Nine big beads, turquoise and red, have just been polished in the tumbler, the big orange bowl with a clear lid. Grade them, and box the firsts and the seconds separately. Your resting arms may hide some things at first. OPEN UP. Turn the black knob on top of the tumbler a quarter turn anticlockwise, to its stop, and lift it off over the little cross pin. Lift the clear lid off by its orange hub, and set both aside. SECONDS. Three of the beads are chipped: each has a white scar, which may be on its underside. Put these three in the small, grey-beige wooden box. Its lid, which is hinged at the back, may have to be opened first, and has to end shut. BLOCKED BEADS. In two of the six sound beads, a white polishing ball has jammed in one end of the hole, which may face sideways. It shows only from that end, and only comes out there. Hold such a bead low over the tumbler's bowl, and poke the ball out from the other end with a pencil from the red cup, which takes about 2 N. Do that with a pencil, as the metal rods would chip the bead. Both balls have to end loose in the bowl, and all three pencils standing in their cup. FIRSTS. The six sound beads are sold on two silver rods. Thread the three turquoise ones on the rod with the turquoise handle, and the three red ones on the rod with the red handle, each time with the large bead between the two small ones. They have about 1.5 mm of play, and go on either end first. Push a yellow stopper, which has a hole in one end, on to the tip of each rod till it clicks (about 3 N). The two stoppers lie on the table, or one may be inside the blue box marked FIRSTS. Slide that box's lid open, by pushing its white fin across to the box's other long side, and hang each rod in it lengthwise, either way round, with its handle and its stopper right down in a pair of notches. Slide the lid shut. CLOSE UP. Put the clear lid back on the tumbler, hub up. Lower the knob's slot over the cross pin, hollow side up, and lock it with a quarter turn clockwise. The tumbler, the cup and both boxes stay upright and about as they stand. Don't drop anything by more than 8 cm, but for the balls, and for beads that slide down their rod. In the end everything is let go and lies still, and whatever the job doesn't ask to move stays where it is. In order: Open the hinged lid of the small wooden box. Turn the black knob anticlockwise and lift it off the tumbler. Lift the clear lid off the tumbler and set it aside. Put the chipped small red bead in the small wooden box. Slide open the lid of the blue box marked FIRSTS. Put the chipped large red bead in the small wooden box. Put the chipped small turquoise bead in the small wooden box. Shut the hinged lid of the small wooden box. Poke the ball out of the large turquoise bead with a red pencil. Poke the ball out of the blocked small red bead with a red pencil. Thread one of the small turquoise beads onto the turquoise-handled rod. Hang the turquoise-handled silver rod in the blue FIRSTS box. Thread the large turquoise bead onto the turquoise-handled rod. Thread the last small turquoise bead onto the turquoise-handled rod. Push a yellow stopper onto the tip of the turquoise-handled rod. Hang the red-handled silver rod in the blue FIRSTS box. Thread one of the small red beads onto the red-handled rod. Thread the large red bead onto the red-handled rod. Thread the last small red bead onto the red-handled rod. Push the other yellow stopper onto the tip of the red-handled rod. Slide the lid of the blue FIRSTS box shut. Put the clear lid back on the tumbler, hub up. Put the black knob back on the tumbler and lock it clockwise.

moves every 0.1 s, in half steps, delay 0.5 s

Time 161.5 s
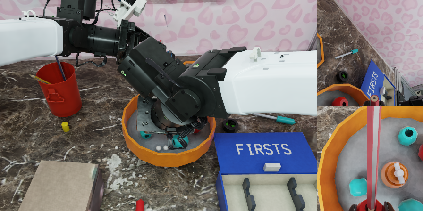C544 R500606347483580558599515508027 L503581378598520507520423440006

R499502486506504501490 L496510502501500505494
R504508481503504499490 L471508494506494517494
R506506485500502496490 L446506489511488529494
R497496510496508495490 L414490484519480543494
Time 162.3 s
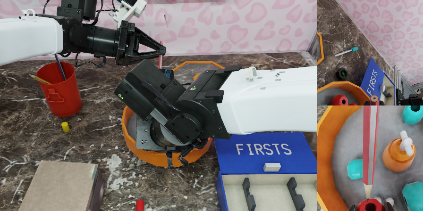C544 R500610342483581557599515509027 L502583377597523505522423441006

R483516529457528498490 L378468479538472562494
R501524514443536502490 L373488479535470562494
R511526509433544503490 L371498478531468562494
R524532502429550507490 L370504477531468562494
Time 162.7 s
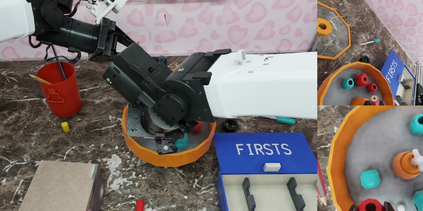C544 R494605347483581556598517504027 L488579375589542520544436437006

R534538494425554509490 L369502481534468561494
R539544486432548509490 L368508480535468562494
R534542485440542511490 L367506485538468562494
R520548489455528509490 L371508487539468560494
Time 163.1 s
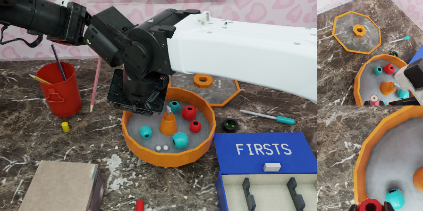C544 R487601356485588545596523487027 L471571373572556540565464433006

R504550498470520508490 L370510489540468558494
R491566504482510503490 L387514487532472551494
R484580507490504501490 L404512486528476544494
R488596497489500496490 L438502491521484528494
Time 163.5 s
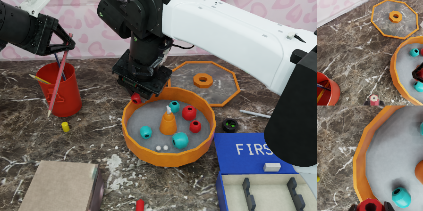C544 R490602362484596523587525457027 L454573368549566557580492440006

R495602488486500492490 L462494494513490517494
R494570490490500494490 L477486500510492511494
R495550493491500495490 L481484501508494507494
R494534494493500496490 L482486499508494507494
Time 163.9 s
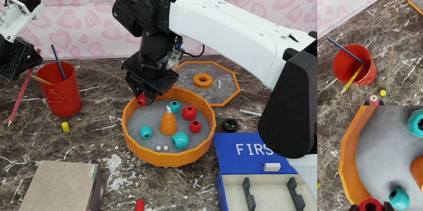C544 R492606364481597514580524445027 L438579364525567570585519451006

R496532491491498495490 L482486499508494507494
R498532487491498495490 L482486499508494507494
R498532487491498495490 L482486499506494506494
R499526490491498495490 L485490498506494506494
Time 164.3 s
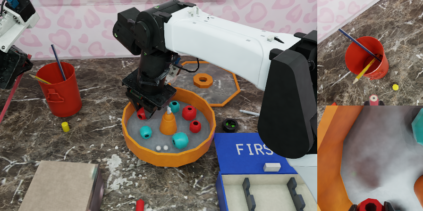C544 R491616363482598512580521444027 L434580363519566573585526454006

R501518491493500496490 L490494497502496504494
R500506496 L496500500
L498502499
hold
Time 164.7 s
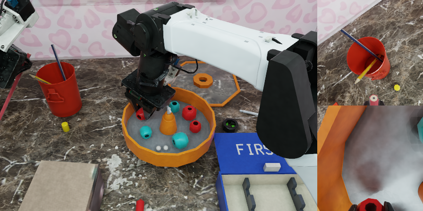C544 R491617363482598511580521444027 L434580363518565574585527455006

hold
hold
hold
hold
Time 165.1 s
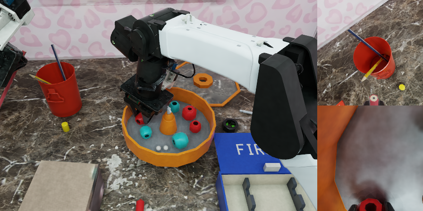C544 R490620363483598509581519444027 L432578363515564575585530458006

hold
R499498502502500501514 L510484515506488497494
R499498502502500501511 L518468529515476495494
R499498502502500501507 L533448543523468493494
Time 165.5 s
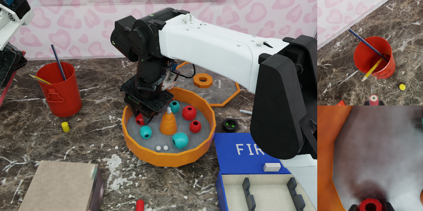C544 R491620362484598508581518443027 L432578363515564575585530458006

L544434551528466491494
L541426557531466490494
R500500500 L536422565535464488494
R503500499 L535422571538464487494
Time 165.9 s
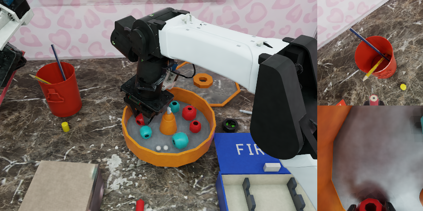C544 R491620362484598508580518443038 L432578364512563577587531461006

R504500498499500497500 L531428567535468488494
R506482497 L524428574538468487494
R509464496 L518426580539466488494
R508464498 L511434569535472488494
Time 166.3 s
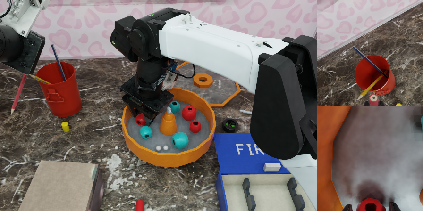C544 R491620362484598508580518443037 L441572369506555583590532472006

R510452499 L501440573535472488494
R512442500502500501500 L489442577536470486494
R513448498 L491448571532474489494
R516458496 L487464566527478490494
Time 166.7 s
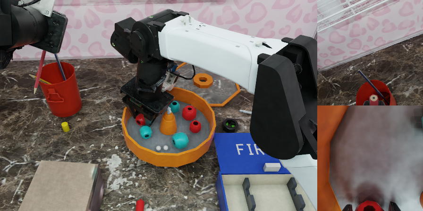C544 R491620362484598508581517443037 L447565378496543590594532489006

R517466494 L481476556523482493494
R515462497 L479478555520484493494
R514472499 L483482545516486493494
R515492497 L483482541516486493494
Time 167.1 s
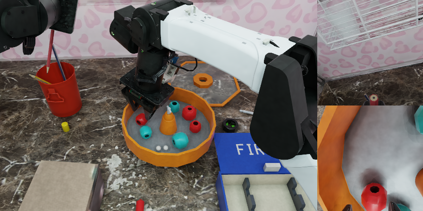C544 R490613362483598509580519444037 L447559389486531594595530505006

R514504496496500495500 L485482533516488493494
R512504500 L488484532513490494494
R509504501 L489488526510492494494
R510504503 L492492521510494494494
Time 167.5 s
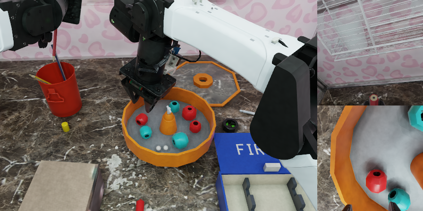C544 R491607362482598510580521444037 L446558397480524595595528513006

R506504501 L495500516509494496494
R503504502 L498506515507496495494
R503502502 L496518514505496496494
R502500504 L497522512
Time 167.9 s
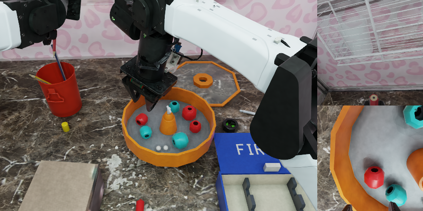C544 R492606361483598510580520444037 L444558401476521595595526518006

R502498504 L498524511
L498520511
L499518509
L499520509
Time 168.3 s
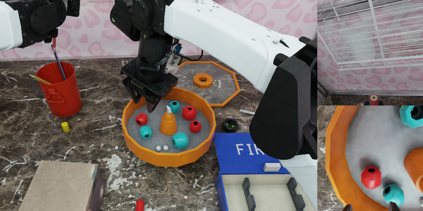C544 R492607361484598508581518444037 L443557402475517595595525521006

L499520509
L499518509
L500512504
hold
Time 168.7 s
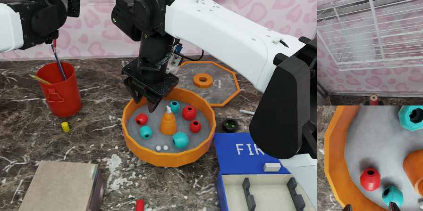C544 R493607361484598508581518444037 L443557402475517595595524521006

hold
hold
hold
hold
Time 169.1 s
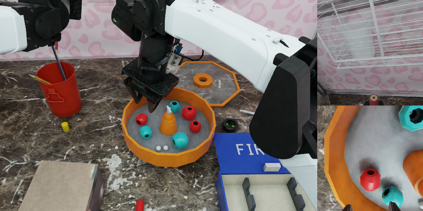C544 R493607361484598508581518444037 L443560404474518595595524522006

L499504497503500499494
L498510496505500499494
L494522494
L492524493
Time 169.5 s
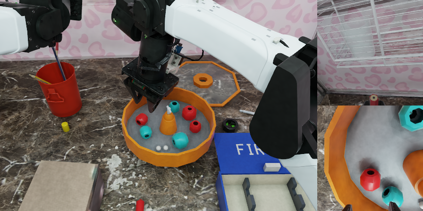C544 R493607361484598508581518444037 L443560404473517595595523522006

L491522492507502500494
L491518492508502498494
L492522490510502499494
L493522491510504499494
L493534489510504499494
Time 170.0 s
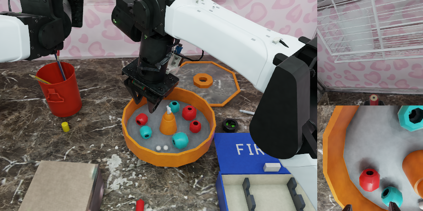C544 R493607361484598508581518444037 L442564403473518595595523522006

L491544488507504500494
L491552488504504500494
L493552491
L498540496502504501494
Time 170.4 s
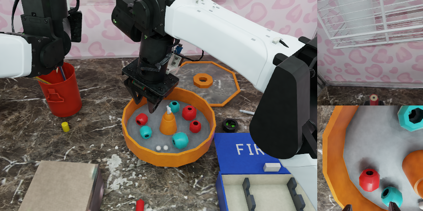C544 R493607361484598508581518444037 L440573401472518594594523523006

L501536498
L503528499
L501526498
L500526500
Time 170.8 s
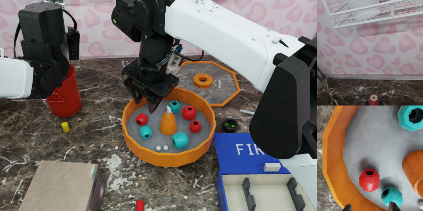C544 R493607361484598508581518444037 L437583398471517594594523524006

L502516501
L503512502
L503512502
L503518502
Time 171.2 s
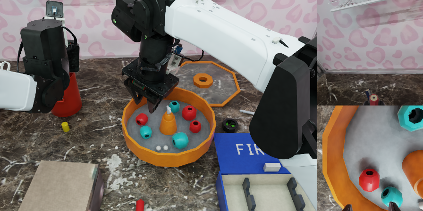C544 R493607361484598508581518444037 L436589397471517594594523525006

L502522501496506502494
L503522499496506502494
L504514500499506502494
L506510501
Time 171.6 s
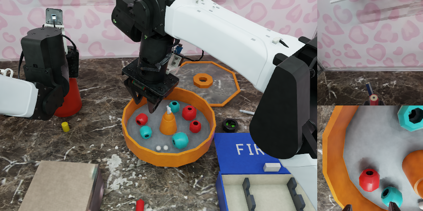C544 R493607361484598508581518444037 L435592396471517594594522525006

L507508504
L507506504
L507506504
L505506503
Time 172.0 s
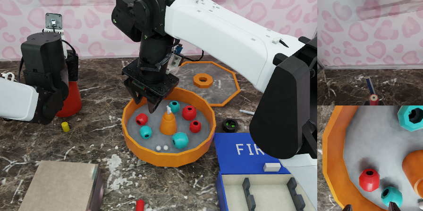C544 R493607361484598508581518444037 L435594396471517594594522525006

L505506503
L503504502
hold
hold
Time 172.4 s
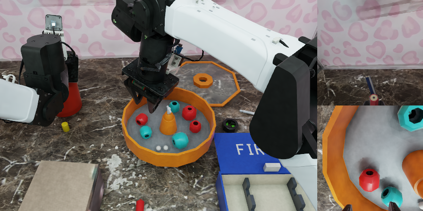C544 R493607361484598508581518444037 L435594396472516594594522525006

hold
hold
R504484481498510499500 L498500499500498500518
R508470463498520499500 L498500499500498500518
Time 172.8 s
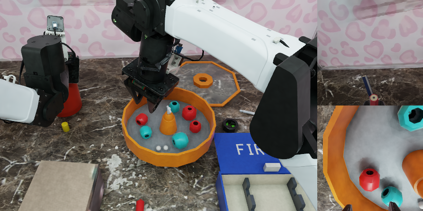C544 R493607361484598508581518444037 L436595396473517595595523523006

R517458452498526499500 L498500499500498500515
R517452447500528500500
R530460460501532503500
R549476475499536502500 L498498499
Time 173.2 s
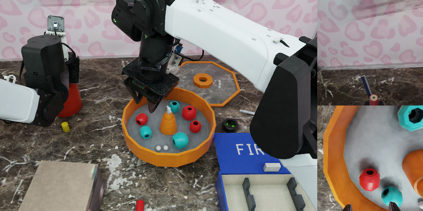C544 R493607361484598508581518444037 L436595396474517595595523522007

R585496494496544500500 L504496477
R609506513496550500500 L512494456498498499500
R633518527495554497500 L517498436492496498500
R639522533495556497500 L521484429493494496500
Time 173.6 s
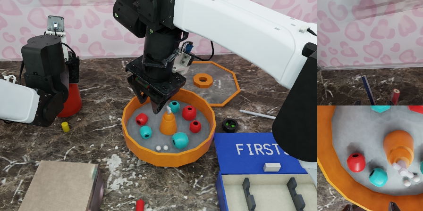C544 R496600354485598509574517435037 L436595396474517595595523522023

R635526535495552497500 L529490427480492491513
R632530536495552497500 L530514425466488487513
R633534538495552497500 L546530413443484483507
R633536538493552496500 L560538401427482478500
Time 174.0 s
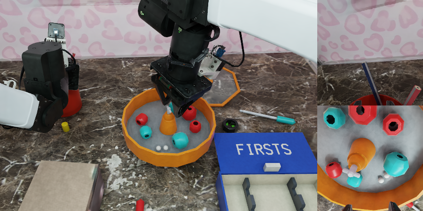C544 R510598350488599509560514421037 L436599393473521594594525522023

R632538540493552496500 L576518398423480473500
R631540542491554495500 L579506393422480471500
R631544542490556494500 L581510385419478471500
R630550544487558495500 L587524379417480472500
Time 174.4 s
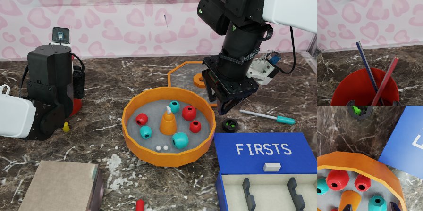C544 R534601355492599508534511407037 L442600382473531591595524520036

R627562544484558495500 L595546377411482473500
R625564548484556495500 L595552373409484477500
R605554543487548495500 L593544381415486478500
R584544538490538497500 L591532389421488477500
